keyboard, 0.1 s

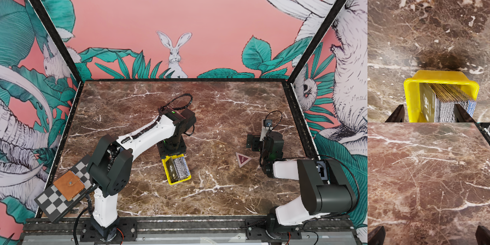R 361 843 477, 13 50 86, 99 -11 -8, 95. L -45 815 362, -9 99 -4, 94 10 32, 53. Camera 893, 1 84 54, 100 -1 0

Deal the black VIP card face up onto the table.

L> a2 f1 w1
